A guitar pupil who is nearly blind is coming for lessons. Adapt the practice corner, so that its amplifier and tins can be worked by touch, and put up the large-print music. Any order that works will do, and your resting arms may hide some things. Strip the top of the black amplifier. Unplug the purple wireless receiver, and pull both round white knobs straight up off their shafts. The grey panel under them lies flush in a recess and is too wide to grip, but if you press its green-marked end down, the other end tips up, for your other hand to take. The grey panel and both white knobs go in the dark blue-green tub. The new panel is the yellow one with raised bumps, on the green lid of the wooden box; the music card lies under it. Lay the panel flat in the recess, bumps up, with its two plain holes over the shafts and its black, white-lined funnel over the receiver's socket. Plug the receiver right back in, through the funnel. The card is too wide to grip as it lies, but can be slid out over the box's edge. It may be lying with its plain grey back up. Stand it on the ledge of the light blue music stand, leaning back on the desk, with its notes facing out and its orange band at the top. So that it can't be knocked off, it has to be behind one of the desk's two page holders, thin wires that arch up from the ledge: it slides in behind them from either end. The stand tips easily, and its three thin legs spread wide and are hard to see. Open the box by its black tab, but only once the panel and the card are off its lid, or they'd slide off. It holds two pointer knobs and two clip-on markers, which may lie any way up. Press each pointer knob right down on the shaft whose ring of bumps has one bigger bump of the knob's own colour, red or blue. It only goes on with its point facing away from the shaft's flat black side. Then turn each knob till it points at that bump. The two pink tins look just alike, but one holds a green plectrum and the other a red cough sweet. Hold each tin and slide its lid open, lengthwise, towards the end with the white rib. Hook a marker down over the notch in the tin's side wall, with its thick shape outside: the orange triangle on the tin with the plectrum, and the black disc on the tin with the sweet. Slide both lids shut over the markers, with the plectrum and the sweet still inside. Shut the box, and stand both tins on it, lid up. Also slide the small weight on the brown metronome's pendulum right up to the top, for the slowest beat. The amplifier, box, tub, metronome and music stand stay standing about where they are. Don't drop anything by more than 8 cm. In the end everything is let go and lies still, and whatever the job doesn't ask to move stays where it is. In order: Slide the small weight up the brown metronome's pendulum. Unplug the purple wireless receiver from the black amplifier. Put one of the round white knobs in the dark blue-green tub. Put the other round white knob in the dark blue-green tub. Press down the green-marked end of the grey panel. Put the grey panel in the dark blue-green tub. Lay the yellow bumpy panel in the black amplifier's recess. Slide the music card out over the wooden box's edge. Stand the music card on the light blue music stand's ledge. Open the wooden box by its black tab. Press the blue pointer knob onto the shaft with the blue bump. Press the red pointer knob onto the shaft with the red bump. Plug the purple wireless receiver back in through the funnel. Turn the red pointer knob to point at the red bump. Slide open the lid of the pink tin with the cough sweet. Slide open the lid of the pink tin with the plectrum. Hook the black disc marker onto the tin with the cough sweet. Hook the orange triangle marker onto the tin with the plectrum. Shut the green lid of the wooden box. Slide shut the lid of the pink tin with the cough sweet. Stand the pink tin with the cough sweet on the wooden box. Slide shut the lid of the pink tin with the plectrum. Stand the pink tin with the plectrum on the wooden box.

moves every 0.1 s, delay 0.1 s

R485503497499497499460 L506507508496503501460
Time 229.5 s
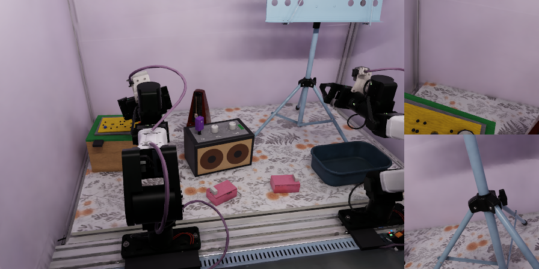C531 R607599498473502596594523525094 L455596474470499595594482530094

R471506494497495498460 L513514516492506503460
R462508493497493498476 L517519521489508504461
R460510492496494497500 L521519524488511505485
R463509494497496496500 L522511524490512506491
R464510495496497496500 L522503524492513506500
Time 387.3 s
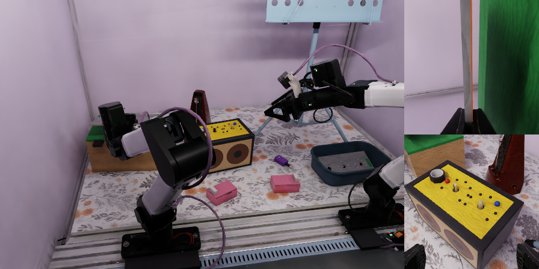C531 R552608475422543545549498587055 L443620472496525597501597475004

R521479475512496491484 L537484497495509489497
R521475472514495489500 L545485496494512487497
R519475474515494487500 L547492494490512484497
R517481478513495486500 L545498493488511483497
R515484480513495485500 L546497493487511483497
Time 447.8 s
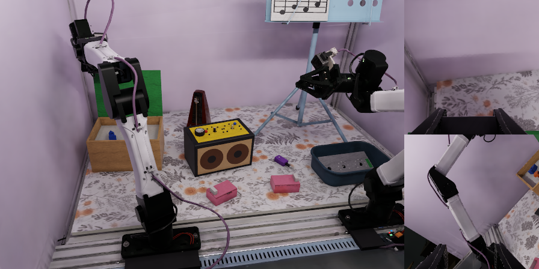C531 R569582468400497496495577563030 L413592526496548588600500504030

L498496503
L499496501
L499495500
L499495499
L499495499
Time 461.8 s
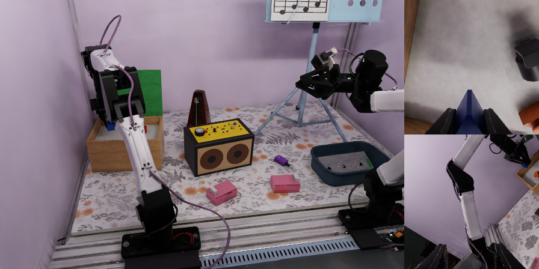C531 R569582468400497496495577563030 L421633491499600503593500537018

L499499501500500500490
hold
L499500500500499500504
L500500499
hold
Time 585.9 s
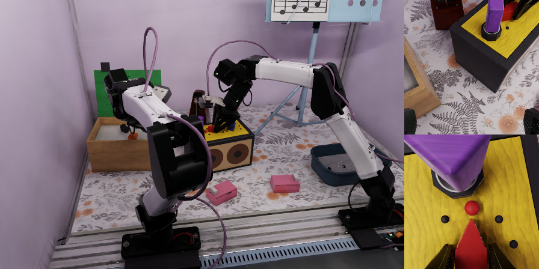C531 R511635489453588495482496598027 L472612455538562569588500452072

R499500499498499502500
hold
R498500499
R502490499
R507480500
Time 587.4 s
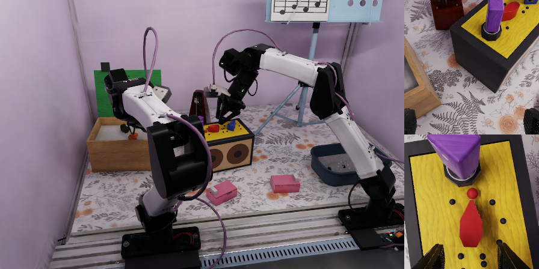C531 R514626489452588492481498598034 L472612455538562569588500452072

R500497499
hold
hold
hold
hold
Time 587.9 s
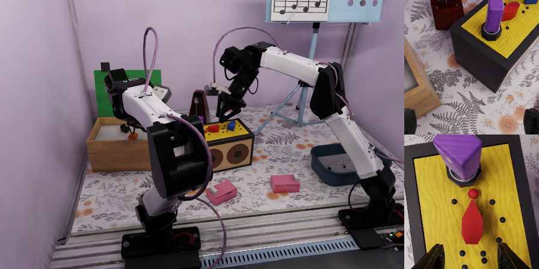C531 R515625489452587492481498598034 L472612455538562569588500452072

R508497496500505497500 L513507499500505500500
R515493491499509495500 L526515499500509501500
R523489486498513492500 L537523498499513500500
R519484489500512494500 L527520499499509500500
R520476487501513494500 L523519502500507501500
R521477484501514493500 L524520503500507501500
R526482479499516490500 L533526502500511501500
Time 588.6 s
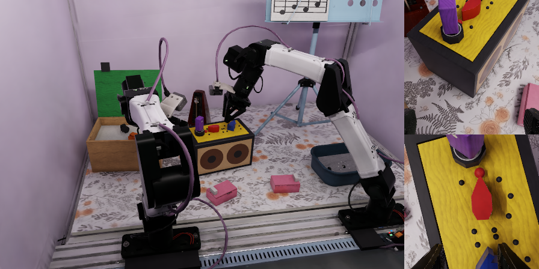C531 R520623487457590495491502600034 L484618454549561562578500438072

R522487482499513491500 L524519502500507501500
R523487483500514491500 L522518505501506501500
R525489484500516490500 L524518506502507502500
R528489481500518489500 L533524504501510501500
R523489485501514492500 L524519504501507501500
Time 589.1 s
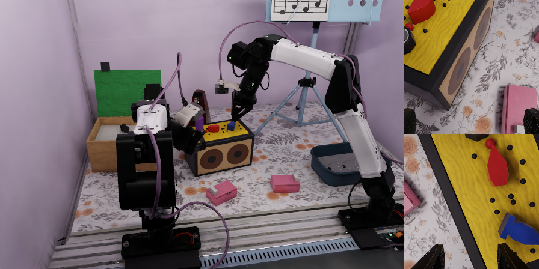C531 R527620482466594498505504600034 L497625453559562552567499426072

R523488485502515492500 L523520506501506501500
R525490485503516492500 L525519508502506501500
R528492482503519490500 L534524506502510501500
R523492485503515492500 L525520505501507501500
R522491487504516493500 L524518507502506500500
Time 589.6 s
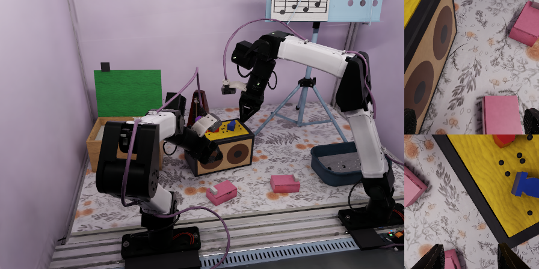C531 R533617476475597503520502598034 L509634452566563541554498416072

R524493488505517493500 L527517508504507500500
R528496485505519492500 L535520506504510500500
R522495488505515494500 L527516504503507500500
R522494489506516495500 L526518506503506500500
R523496489507517495500 L528517506504507499500
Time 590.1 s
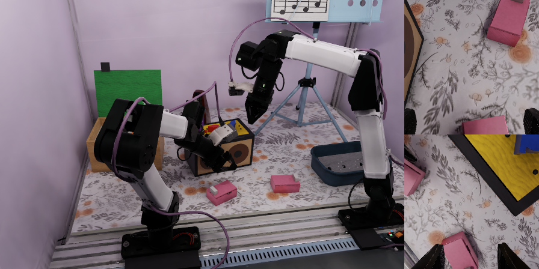C531 R540616471482598508535498594034 L521642452571564530541497409072

R527499487508519493500 L536520506504511499500
R520497491507515496500 L528517504503508499500
R518496493509516497500 L528514505504508499500
R520499493510517497500 L532510506506509498500
R523502490511519496500 L540516505505512498500
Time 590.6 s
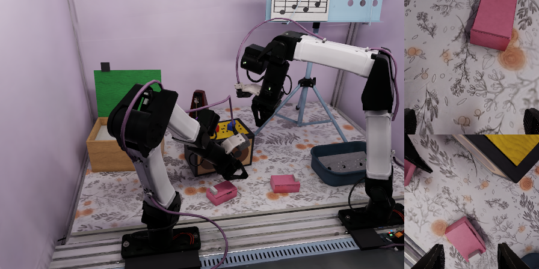C531 R546616467490598514548492587034 L531650451574565520530496405072

R518499493510515498500 L531510507505509498500
R517498496511516499500 L534504512507509496500
R518501497513517500500 L538501512508511495500
R521505494514519499500 L546507509507515495500
R517502496512515500500 L536505506506512496500
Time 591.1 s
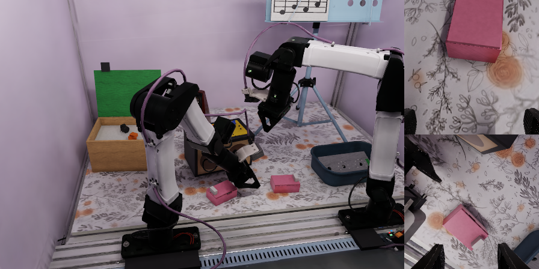C531 R552618462497597522560484578034 L542659451575566510517495402072

R518503497515518502500 L522498505506508495500
R521507496518521503500 L512490506506504495500
R526515491520524503500 L509489506505503495500
R526515491523525506500 L508490505504503496500
R524517495525526509500 L507491504504502496500
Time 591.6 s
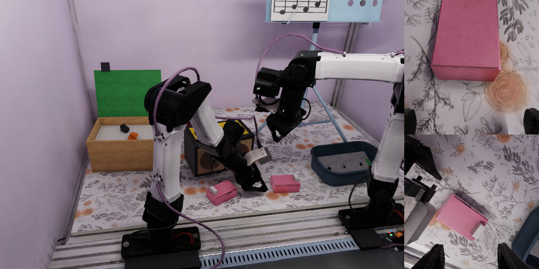C531 R560623455503594534572475565034 L548661452576565506511497401072

R523519497526526511500 L506492504503502497500
R521521498527526514500 L504495502502501498500
R519522499527525517500 L503497501
R518525500527523519500
R516525501527522521500
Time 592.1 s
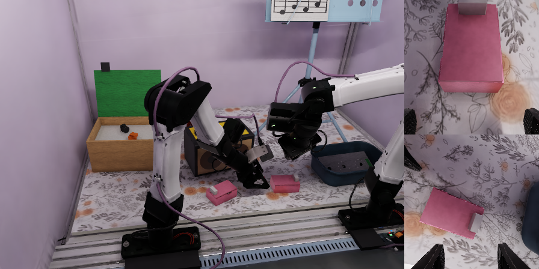C531 R569635449506585552586470541034 L550659453578562507509500400072

R513525503526519523500
R509522504525517523500
R507518506522514522500
R502506508518511518500
R502504508516509515500
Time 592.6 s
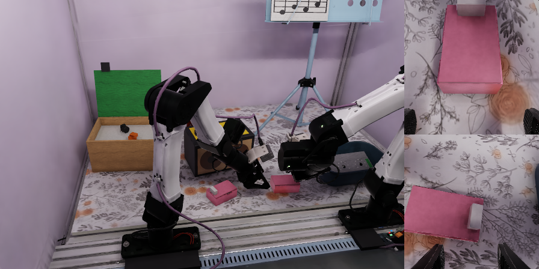C531 R574647446501574567596480521034 L550659453578562506508500400072

R502504508515507513500
R506508506515506510500
R508508506514505508500
R506505506513504507500
R506503507513504507500
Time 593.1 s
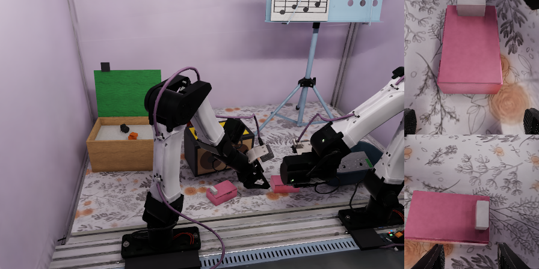C531 R573651445497569572599491513034 L550659453578562506508500400072

R506503507512503506500
R507503507512503506500
R507501507512502505500
R506498507511502504500
R506495507510501502500
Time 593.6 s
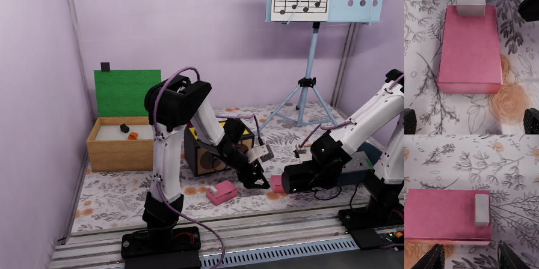C531 R574654445496566575599496509034 L550659453578562506508500400072

R506494507509501501500
R506494507509500501500
R506494507509500500500
R506495507509500500500
R504495506507500500500
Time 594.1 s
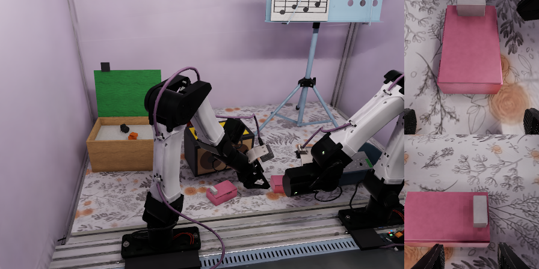C531 R574654445495564577600497508034 L550659453578562506508500400072

R503496505505500500500
R501497503
R501498501
hold
hold
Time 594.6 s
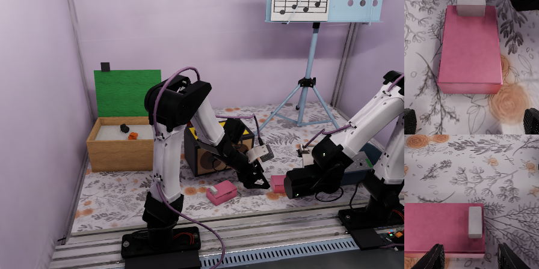C531 R575653447495559581600498508034 L550659453578562506508500400072

hold
R501506506 L506505501
R501510510 L512509501
R500512514 L516511502500501500500
R497508511 L512508503
R493506510 L511504506
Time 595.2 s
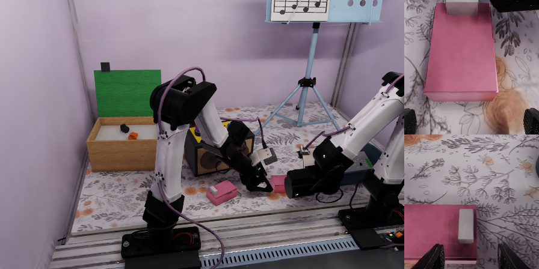C531 R577656449496559581600496507034 L553662451577563503506498400072

R493505508 L510502507502498499500
R495506509 L511503507
R495506509 L510505506
R495505509499500501500 L509505506
R495506509 L509504506
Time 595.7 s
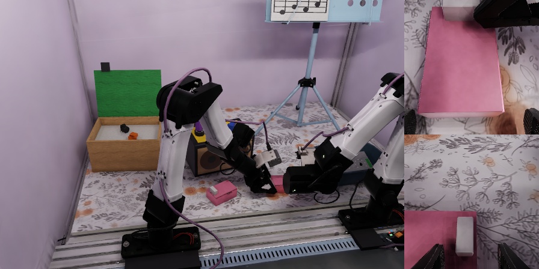C531 R577658452496559581600496508034 L556664452577563503505498400072

R495505508 L509503506
R496505505 L507501506
R497504503 L504500506
R497503502 L502499505
R498503502 L502499505
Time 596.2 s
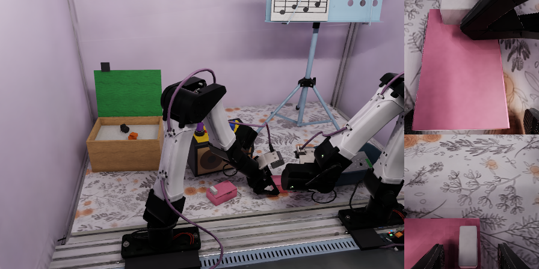C531 R576659453496559581600496508034 L558665452577563503505498400072

R498503502 L502500505
R499503502 L502500505
R499502500 L501500504
L501500503
R499501499
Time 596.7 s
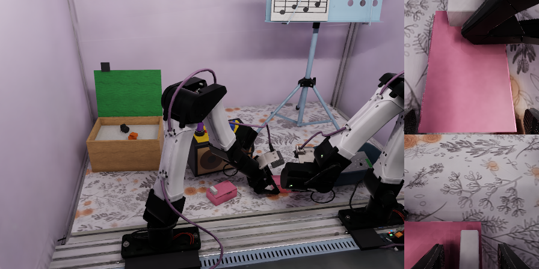C531 R576659454496559581600496508034 L558665453578563505507499400072

hold
hold
hold
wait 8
R500501499499500500474 L499500499500501500475
R499501499499500500474 L500500499500501500475
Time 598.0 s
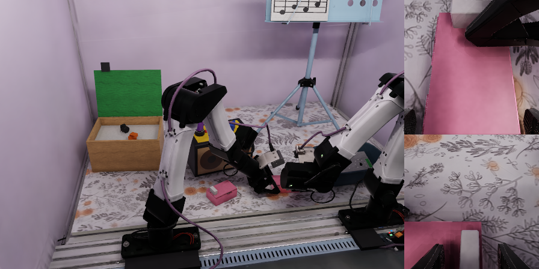C531 R575659454496559581600497508029 L559665454578563506507500400067

R501501499499500499485 L500500499500501500484
L499500500500501500495
L499500500500501500495
L499500500500501500495
R511500500 L500500499500501500505
R521500501
R520500501
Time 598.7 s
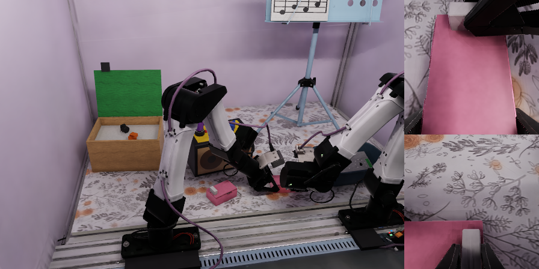C531 R575659454495560580600498508012 L559665453578563505507499400052

R524501501
R521501501
R523501502
R519501502
R516500502
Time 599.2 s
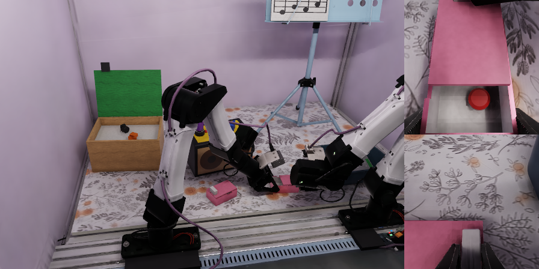C531 R583659454495561579600498507012 L559665453578563504507499400052

R513500502
R514500502
R515500502503499498500
R515500502503499498500
R515500502503499498500
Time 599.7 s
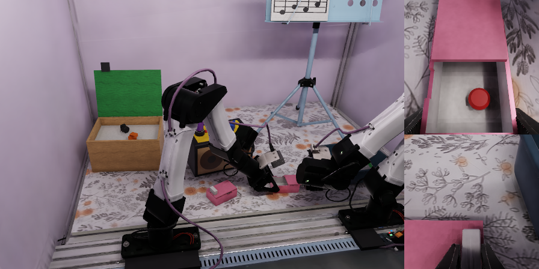C531 R586659455495561579600499508012 L559665453578563504506499400052

R512500502503500498500
R508500502503500498500
R506500502503500498500
R505500502503500498500
R505500502503500498500
R506500502503500498500
R506500503503500498500
R505500502503500498500
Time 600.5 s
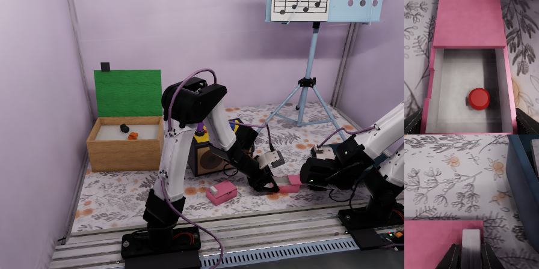C531 R589659455495561579600499507012 L559665453578563504506499400052

R504500502
R504500502
R504499502
R503499501
R504500501
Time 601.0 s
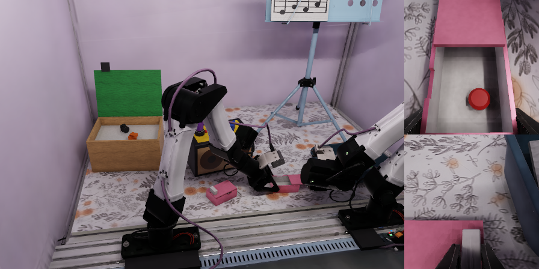C531 R589659455495560580600499507012 L559665454578563505506500400052

R504500501
R503500501 L500500499499500500520
R503500501 L499500499499500500520
R502499501 L499500499499500500516
hold
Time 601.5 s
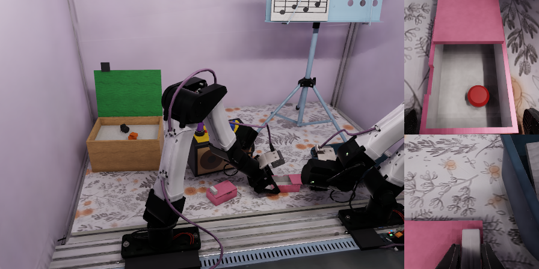C531 R590659455495559580600498507012 L559665454578563505506501400071

hold
hold
R500500499499500500523
R500500499499500500523
R498500500499500501516
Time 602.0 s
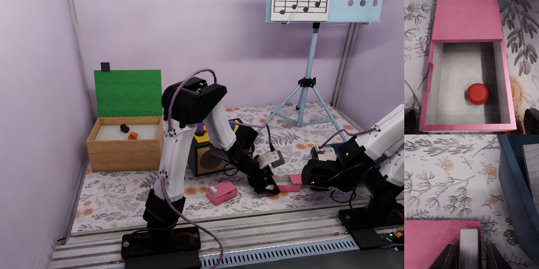C531 R591659455497559581600495508026 L559665453578563505506501400072

R494499500499500504500
R493499500499500505500
R493499499499500505500
R494499499499500505500
R494500499499500504500
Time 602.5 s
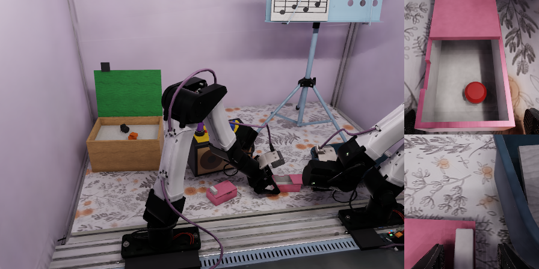C531 R591659455497559581599493508034 L559665453578563504506500400072

R495500499499501503500 L492489499
R497501499 L485478499
R499490492 L478472499497497504500
R499478484 L473471499495495508500
R498474471499497500500 L474485495491493514500
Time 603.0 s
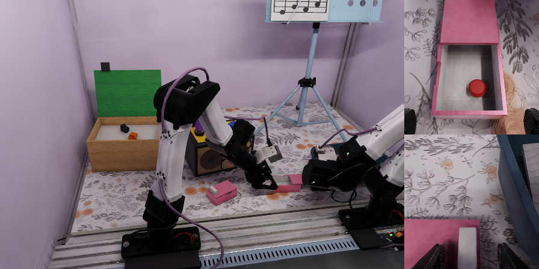C531 R590659454495560580600496508034 L555659453577563505507499400072

R501474463500494498500 L476497496488492519500
R509482471501496497500 L482502499490492517500
R502489477502496495500 L482503501491492517500
R490492482503496495500 L482503500492491517500
R475493478503492496500 L482501502493491518500
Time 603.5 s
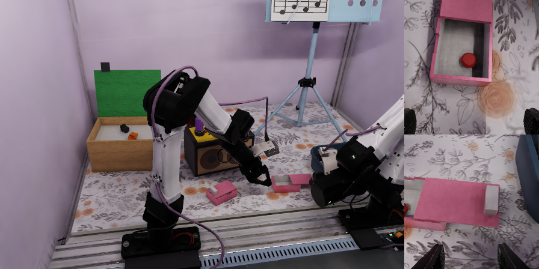C531 R587653442488562577598495519034 L549657451567575500514488402072

R463493479502490498500 L483500503494491518500
R458494483502490499500 L482500503493490519500
R453494486502489500500 L481502501493491519500
R463495491502491500500 L485504500494493516500
R461494494503491499500 L484507498494493517500
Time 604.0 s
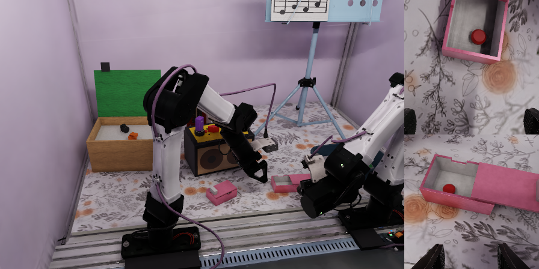C531 R574654434482563575595492530034 L545655452553585499525483405072

R458494496504491499500 L483507497494493518500
R450493496505491499500 L483505498494493519500
R460493497504492500500 L486503500496494516500
R459492499505493500500 L485504500496494517500
R457491500505493500500 L483505499496494518500
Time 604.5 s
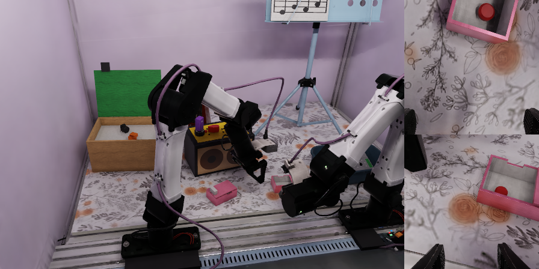C531 R561655431476564573592490538034 L542655451540591495533480408072

R449491500506492500500 L482504499495494520500
R459491501505494501500 L484503500497495516500
R459491501505494501500 L483503499497495517500
R457491502506494500500 L481503498496495519500
R449491502506493500500 L481502499496495521500
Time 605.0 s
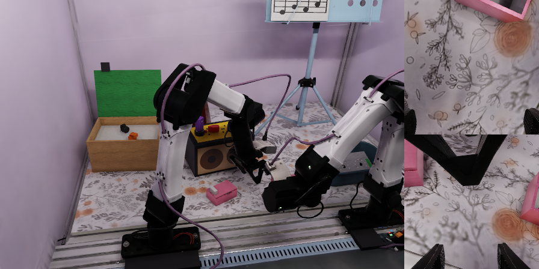C531 R548655430472564572589488544034 L538655451526596491540481410072

R461491503505495500500 L484502499497496517500
R461491503505495501500 L481502497497496518500
R459491504505495500500 L479502496497496520500
R450493504505495500500 L479501498497496522500
R460493503504496501500 L482501498498497518500
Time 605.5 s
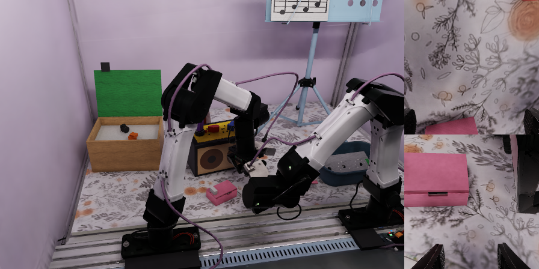C531 R533655430469562572586486549034 L535656451511599487546484413072

R464492503504496501500 L481501498498497518500
R469492503503496501500 L481500497499498517500
R467492503503497501500 L483499499499498517500
R469494503503497501500 L483500498499499516500
R474494503503497501500 L484499499499499514500
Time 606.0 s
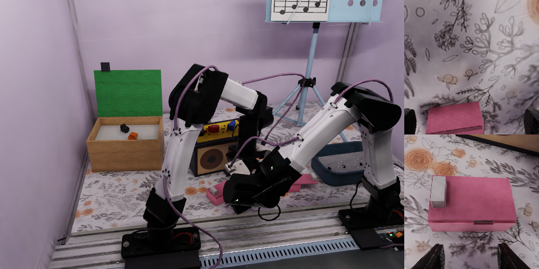C531 R521655430466561572584485553034 L533656451498599484551488415072

R478494502503498501500 L485499499500499513500
R481493503 L486499499500499512500
R484492502 L488499499500500510500
R489493502 L486499499500500513500
R492493503 L484498499499500516500
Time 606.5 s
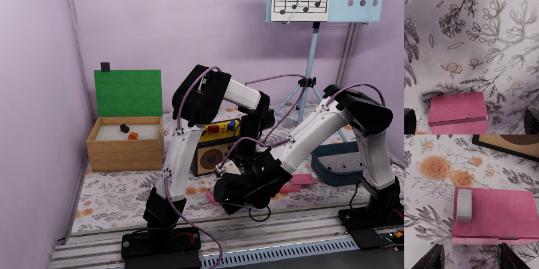C531 R515656430464560571582484555034 L530656450491598483553490416072

R494494503 L482498499499499519500
R494494503 L481498498499499519500
R494494503 L482498497499500516500
R494494503 L484496498500500513500
R496495502 L487496499500501510500
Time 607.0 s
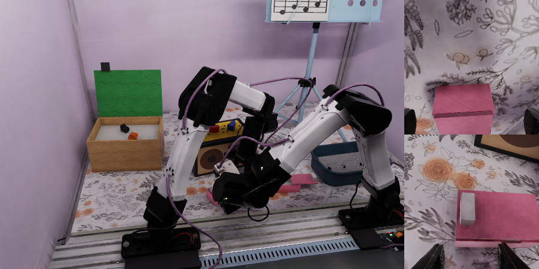C531 R514655430464560571582484555034 L528656450479596481555495416072

R498497502 L489496500501501508500
R500498502 L490497499501501507500
R501498502 L491498499501501507500
R501498502 L492498499500501506500
R501499501 L495499500500501505500
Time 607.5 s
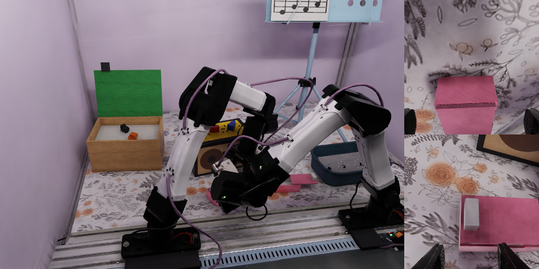C531 R513654431464560572582485555034 L527656450475595481555497416072

L497499501
hold
hold
hold
hold
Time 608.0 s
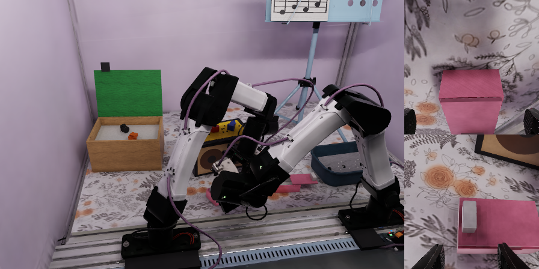C531 R513654431464559572583484554034 L525655450471594481554499416072

hold
R497505506 L499508498
R494508510 L497514497500499499500
R492510514 L495519496
R494508511 L495517496
R494507508 L496516498
R494505504 L497515499
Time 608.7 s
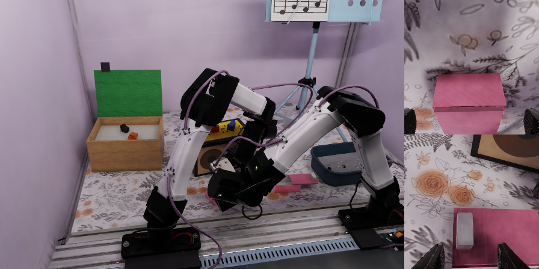C531 R512656435465558574584484552034 L524659449470593480554499416072

R494507504498498499500 L496516498
R495508506498498499500 L495515498
R494509506498498499500 L496514499
R493508505497498499500 L496514499
R494507502497498499500 L496513499
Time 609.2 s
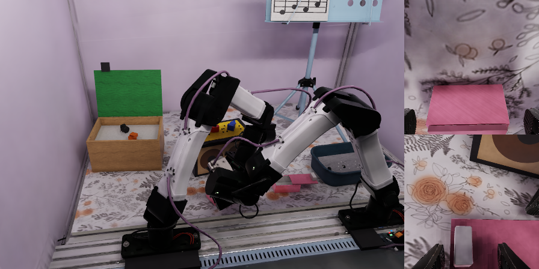C531 R510658438465557574584483552034 L524662448471594480554499416072

R495506499497498499500 L496510499
R495503497496497500500 L497508499
R495503497496497500500 L497507499
R495502497496498500500 L497506499
R496502497496498500500 L496506499
